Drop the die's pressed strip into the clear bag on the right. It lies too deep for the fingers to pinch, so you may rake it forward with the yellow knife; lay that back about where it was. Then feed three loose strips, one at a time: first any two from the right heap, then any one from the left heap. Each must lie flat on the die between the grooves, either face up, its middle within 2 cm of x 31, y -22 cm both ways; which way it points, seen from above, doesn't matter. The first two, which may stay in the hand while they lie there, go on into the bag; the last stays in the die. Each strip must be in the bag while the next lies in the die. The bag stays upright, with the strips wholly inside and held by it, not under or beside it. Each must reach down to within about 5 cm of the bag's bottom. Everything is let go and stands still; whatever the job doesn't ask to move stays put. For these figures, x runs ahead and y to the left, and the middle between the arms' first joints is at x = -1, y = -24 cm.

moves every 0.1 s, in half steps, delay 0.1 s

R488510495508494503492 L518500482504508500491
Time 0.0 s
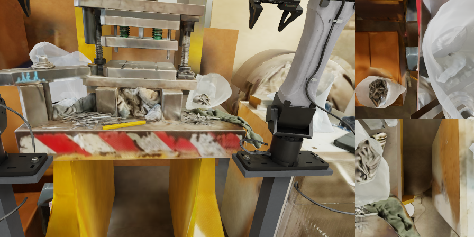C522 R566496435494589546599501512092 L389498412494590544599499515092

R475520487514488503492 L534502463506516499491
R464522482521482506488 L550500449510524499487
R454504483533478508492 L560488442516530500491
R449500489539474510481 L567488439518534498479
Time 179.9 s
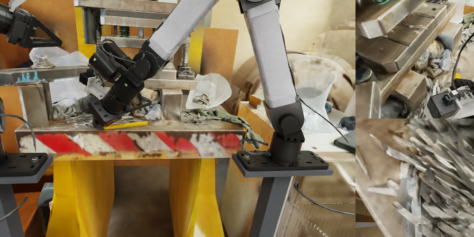C522 R446567395441574534548498588005 L429512392567538563563516424029

R461490508501500508497
R465490506501500508496
R471494507503500506496
R477498506503500506496
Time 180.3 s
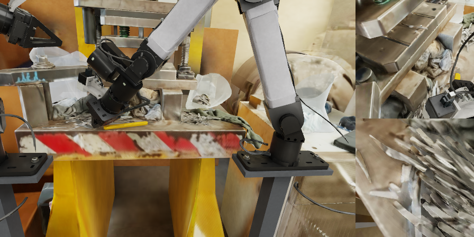C522 R445567395442574533548498588005 L429512392567538563563516424029

R481502506502500504497
R485506506
R485506506
R485504504
R486504503
R486506503
R486506503
R486506503
R486506503
R485504504
R485504504
R488504503
R490504503
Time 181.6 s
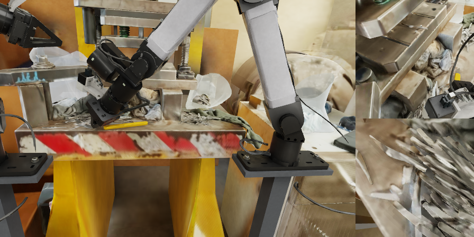C522 R444567395441574533548499588005 L429512392567538563563516424029

R490504503
R490504503
R490504501
R490504503
R490504503
R492504503
R492502503
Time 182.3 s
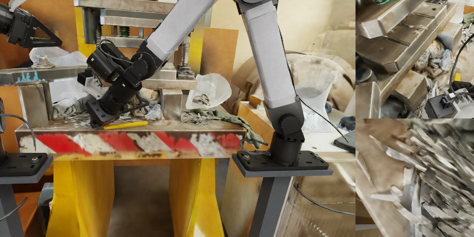C522 R444567395441573533548499588005 L429512392567538563563516424029

R492502503
R492502501
R492502501
R492502503
R492502503
R492502503
R492502501
R494502503
R487504505
R483504508
R479504510
R481504508
R485502506
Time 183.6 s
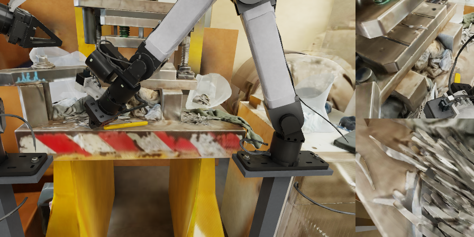C522 R443567395440573533547499588005 L429512392567538563563516424029

R489502507500502500514
R491502507500502500510
R491500507500502500506
R493500507
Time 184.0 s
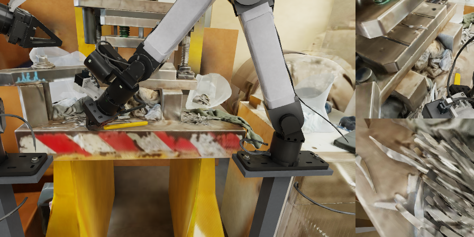C522 R442568395440573533547499588015 L429512392567538563563516424029

R493500505
R493498505
R493500507
R500498504
R504496500
R504496500
R504496500
R504496502
R504496502
R504496502
R504496500
R504496502
R504496502
R504496502
R504496500
R504496502
R504496502
R506496503
R504496502
R513486495500500502500
R521474490502498504500
R536448482501498508500
R545424475503496514500
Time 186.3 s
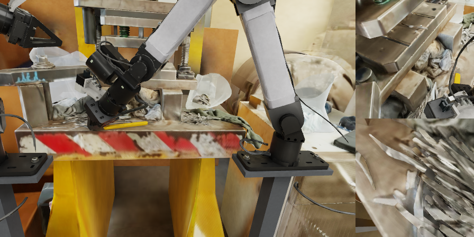C522 R443568395440572533547499588014 L429512392567538563563516424029

R554404467504494519500
R557392460504492521500
R531412469504494519500
R508440483503496514500
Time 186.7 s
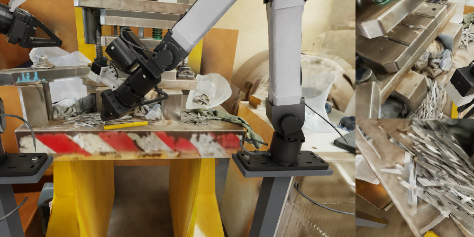C522 R453559392436570533546500589014 L429512392567538563563516424029

R497472494501498506500
R499488494
R499488494
R498488496
R498488496
R498488496
R499488494
R499488494
R498488496
R498488496
R498488496
R498488496
R498488496
R499488494
R498488496
R498488496
